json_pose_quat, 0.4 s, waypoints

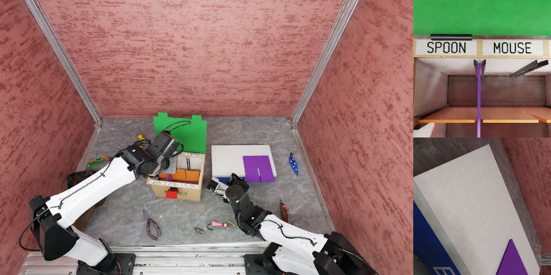R 287 -164 124, 91 10 -39, 40 -38 83, 40. L 311 88 213, 55 -8 -83, -11 -99 2, 25. Camera -117 -56 892, 63 0 -77, 0 -100 1
{"right": {"position": [0.287, -0.164, 0.124], "rotation": [0.270, 0.679, 0.487, 0.479], "gripper": 0.040}, "left": {"position": [0.311, 0.088, 0.213], "rotation": [0.028, 0.956, -0.051, 0.288], "gripper": 0.025}}

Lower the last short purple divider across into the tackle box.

{"right": {"position": [0.273, -0.227, 0.101], "rotation": [0.508, 0.632, 0.443, 0.382]}, "left": {"position": [0.307, 0.093, 0.217], "rotation": [0.020, 0.957, -0.051, 0.284], "gripper": 0.026}}
